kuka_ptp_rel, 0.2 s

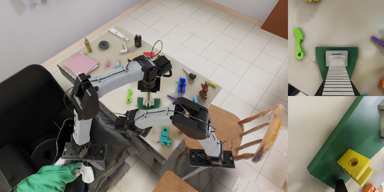R joints 78 120 79 -61 34 23, 161 -5 23, 50 -29 -81, 69 -43 58, 0. L joints -52 112 103 -70 -13 -49, 289 4 154, 29 -1 -96, -3 -100 0, 28. Camera -189 0 857, 53 3 -85, 5 -100 -1

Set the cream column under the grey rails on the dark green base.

R: PTP_REL {A1 0.02, A2 -0.01, A3 -0.03, A4 0.05, A5 0.08, A6 -0.01}
L: PTP_REL {A1 -0.05, A2 0.04, A3 0.06, A4 -0.04, A5 0.01, A6 -0.04}
L: GRIP(24.4)
